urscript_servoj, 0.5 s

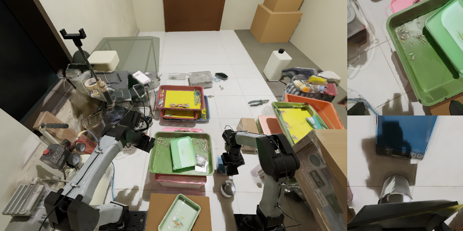R joints 12 118 67 -52 2 9, 286 -256 166, -21 -8 -97, 7 -100 7, 68. L joints -14 78 75 -62 5 11, 305 223 404, 39 -18 -90, -42 -91 0, 91. Camera -69 48 1041, 65 4 -76, 3 -100 -3
servoj([0.2053, 2.0617, 1.1739, -0.9121, 0.0371, 0.1523]) # right
rq_move(66) # right
servoj([-0.2373, 1.3693, 1.3042, -1.0754, 0.0871, 0.1845]) # left
rq_move(3) # left

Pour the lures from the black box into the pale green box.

servoj([0.1439, 2.3833, 1.5022, -1.0216, -0.0068, 0.0464]) # right
rq_move(79) # right
rq_move(1) # left
